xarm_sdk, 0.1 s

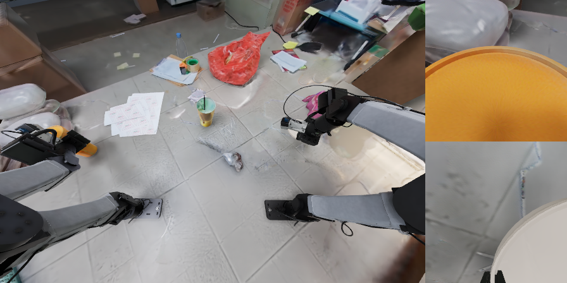R 293 -390 65, 12 -11 -99, 86 -48 16, 5. L 244 605 108, 57 69 -44, 77 -64 0, 82. Camera 48 5 553, 42 0 -91, 1 -100 0
right.set_servo_cartesian([293.2, -389.9, 65.0, 170.7, 2.1, 60.8])
right.set_gripper_position(45)
left.set_servo_cartesian([244.4, 605.2, 107.8, -179.8, -63.7, 49.9])
left.set_gripper_position(755)

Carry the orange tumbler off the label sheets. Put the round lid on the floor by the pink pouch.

right.set_servo_cartesian([317.8, -460.4, 72.9, 168.7, 0.4, 58.8])
right.set_gripper_position(0)
left.set_servo_cartesian([244.6, 605.5, 107.9, -179.8, -63.7, 49.9])
left.set_gripper_position(568)
